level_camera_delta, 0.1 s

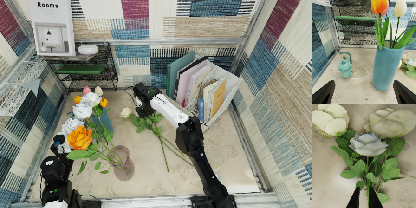R -62 778 553, -17 95 26, 84 0 54, 17. L -372 690 360, -5 10 99, 100 -1 5, 92. Camera 886, 0 78 63, 100 0 0

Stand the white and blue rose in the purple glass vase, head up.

R504527503500499500500 L500500500500500500500
